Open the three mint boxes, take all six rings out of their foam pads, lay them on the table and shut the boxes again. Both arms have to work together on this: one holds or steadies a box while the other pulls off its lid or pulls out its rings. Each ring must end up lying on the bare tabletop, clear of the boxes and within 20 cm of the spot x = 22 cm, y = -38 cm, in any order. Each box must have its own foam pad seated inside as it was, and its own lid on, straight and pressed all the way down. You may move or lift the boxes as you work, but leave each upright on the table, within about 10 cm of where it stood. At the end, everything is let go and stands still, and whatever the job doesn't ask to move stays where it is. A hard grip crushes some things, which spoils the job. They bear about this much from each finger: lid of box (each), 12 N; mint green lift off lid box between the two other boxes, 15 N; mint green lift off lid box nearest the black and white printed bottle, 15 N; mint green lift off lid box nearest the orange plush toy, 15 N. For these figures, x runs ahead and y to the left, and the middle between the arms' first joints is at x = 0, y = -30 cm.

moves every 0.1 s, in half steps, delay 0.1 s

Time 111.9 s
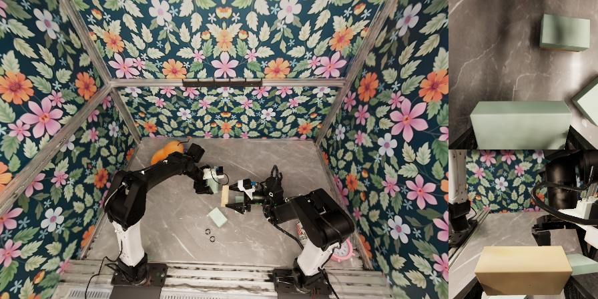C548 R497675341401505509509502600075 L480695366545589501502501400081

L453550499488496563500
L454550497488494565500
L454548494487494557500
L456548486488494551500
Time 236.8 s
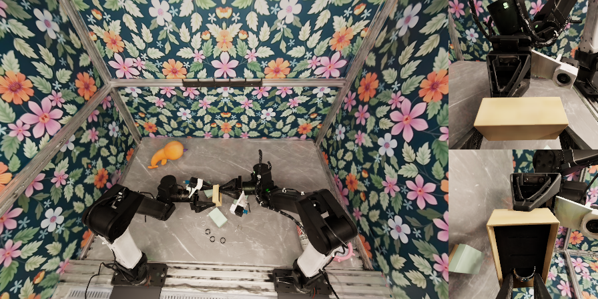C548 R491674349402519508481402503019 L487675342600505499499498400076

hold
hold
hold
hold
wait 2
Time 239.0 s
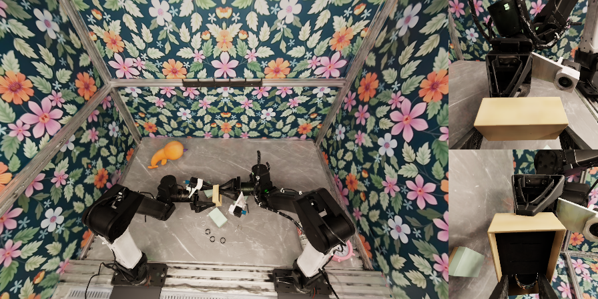C548 R489675348402519507481402502028 L487675342600506499499498400076

hold
R498500502500502500495
R498500502500502500495
R500498502500500500494
R500500500498500500494
R502502500498500500494
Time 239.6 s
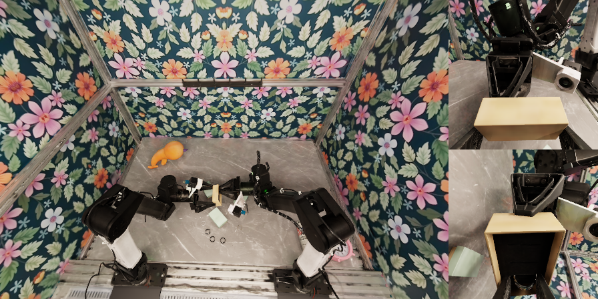C548 R489674349402518508482402502021 L487675342600506499499497400076

R502502500498500498494
R502502500498500498495
R502502500498500498495
R502502500498500498507
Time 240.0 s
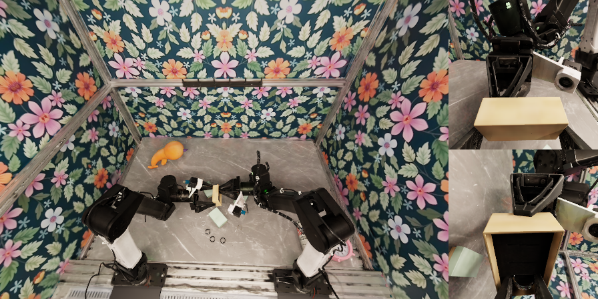C548 R489674349402518508482402502020 L487675342600506499499497400076

hold
hold
hold
hold
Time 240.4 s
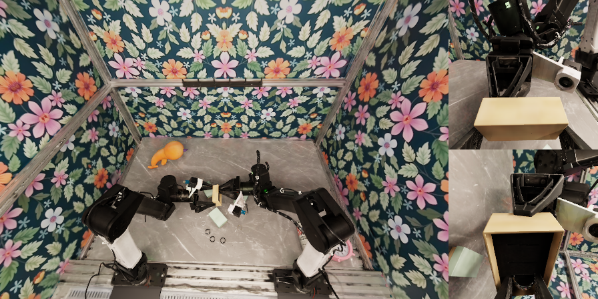C548 R489674349402519508481402502021 L487675342600506499499497400076

hold
hold
R516496501
R528492501
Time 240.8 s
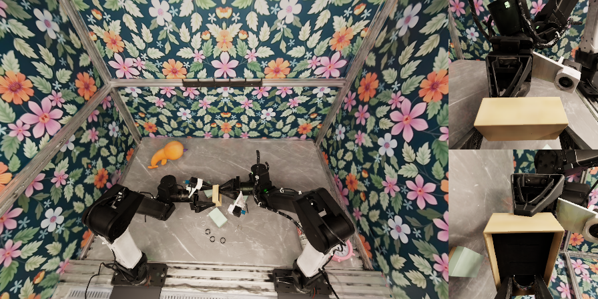C548 R489674349402519508481402502021 L487675342600506499499497400076

R540490501
R547488499
R547486497497498504500
R545478490501496506500 L500504502
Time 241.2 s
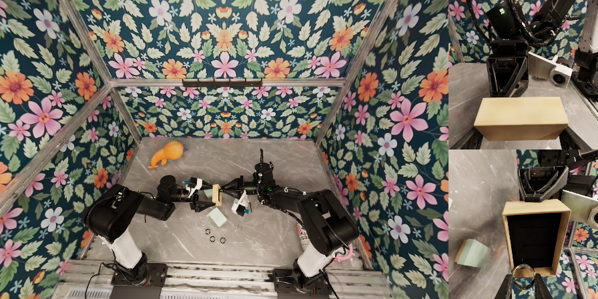C548 R494675350403522509478403506021 L487674342600505499499500400076

R539482489493496505500 L500506502
R533488488486498501500 L500506500
R528494489480500498500 L500506500
R526492491478502498500 L500506500
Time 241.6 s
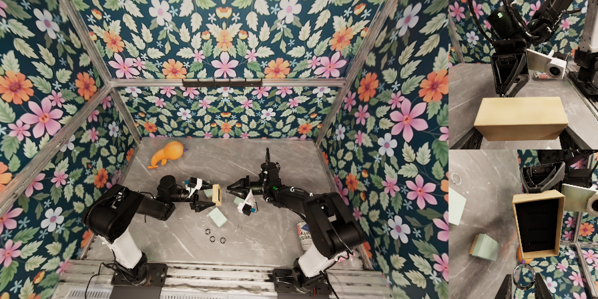C548 R500677349404525510477404514021 L487674342600504499499500400076

R525490497480504498500 L500506502
R526488501480504500500 L500506500
R526488503480506498500 L500506500
R526490503478506498500 L500506500
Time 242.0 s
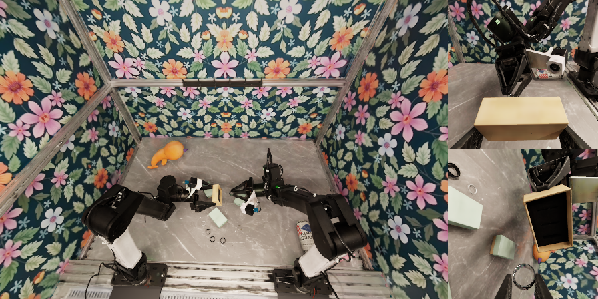C548 R504680348405531509473409532021 L487674342600504499499500400076

R526492503478508498500 L500506500
R526494503478508498500 L500506500
R528496505476510496500 L500506500
R525496507476510496500 L500504502
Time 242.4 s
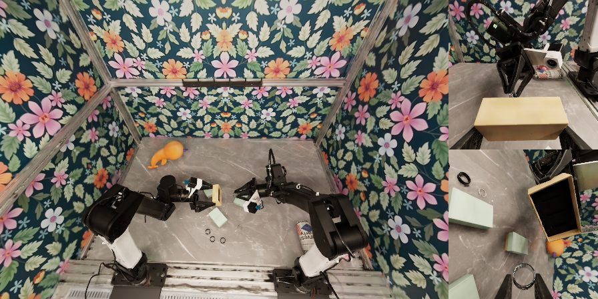C548 R508682348407536508471415545021 L487675342600505499499499400076

R527498509476510496500
R527504507474510495500
R527508507472510495500
R526512505471510494500
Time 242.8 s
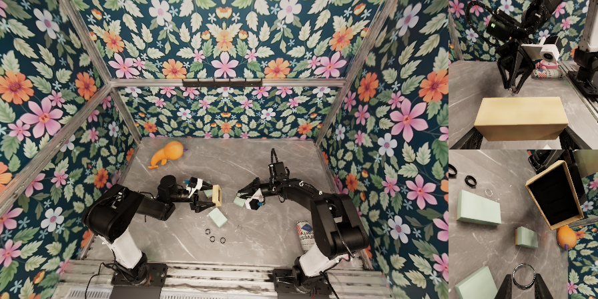C548 R512683348409541508470424557021 L487675342600506499499498400076

R526516505471510494500
R528514505472510495500
R528514505472510495500
R528514505475510493500
